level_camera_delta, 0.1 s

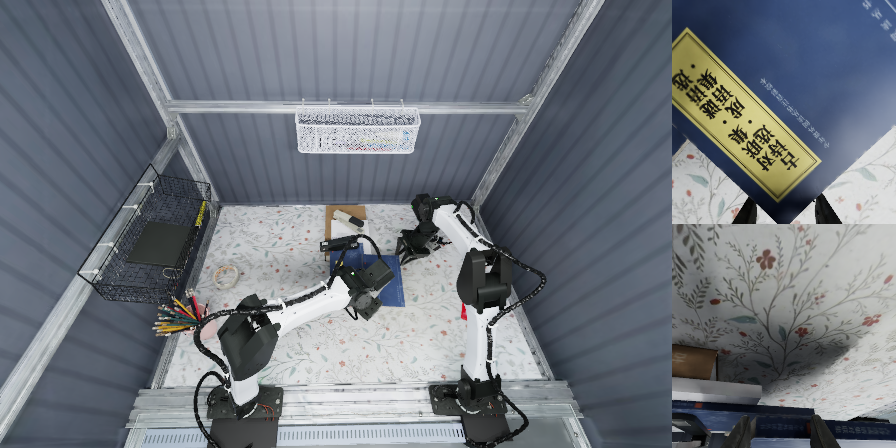R 219 800 499, -39 91 -14, 28 -2 -96, 33. L 86 800 336, 22 95 23, 68 2 -73, 35. Camera 913, 0 78 63, 100 0 0

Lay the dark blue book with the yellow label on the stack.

R448493474483499505499 L499463536515501482496
